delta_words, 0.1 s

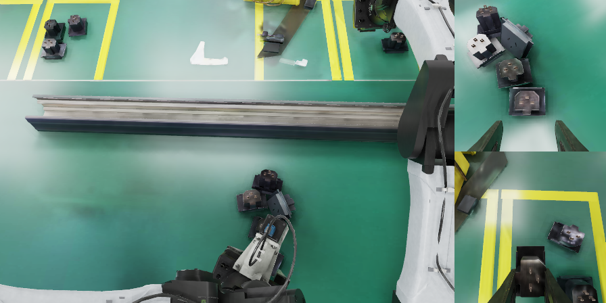R 272 630 634, 4 78 62, 100 -3 -3, 29. L 16 632 105, 31 81 50, 86 -2 -50, 55. Camera 699, -5 89 44, 100 6 0

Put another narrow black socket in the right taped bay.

R right 8 down 36 near 3 tipnear 3 tipleft 1 close 29 L right 1 down 18 away 5 tipnear 1 cw 1 tipleft 2 open 1
